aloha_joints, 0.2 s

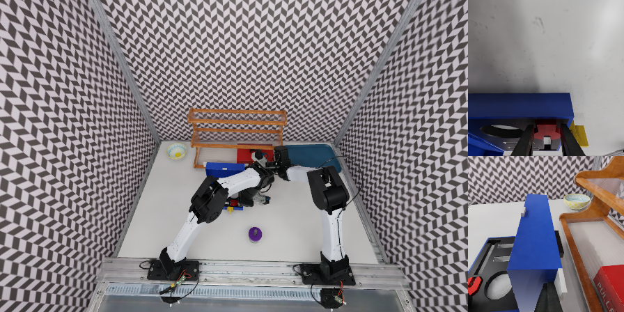R joints 19 125 77 17 -61 -28, 438 4 121, 10 96 -25, 99 -10 -1, 0. L joints -49 134 110 -79 -15 42, 293 37 42, 3 34 -94, -100 5 -1, 27. Camera -139 46 908, 64 3 -77, 3 -100 -1
[-0.854, 2.341, 1.915, -1.386, -0.262, 0.727, 0.29, 0.330, 2.189, 1.352, 0.297, -1.069, -0.493, 0.00]

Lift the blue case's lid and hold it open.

[-0.854, 2.341, 1.915, -1.386, -0.262, 0.727, 0.35, 0.330, 2.189, 1.352, 0.297, -1.069, -0.493, 0.00]
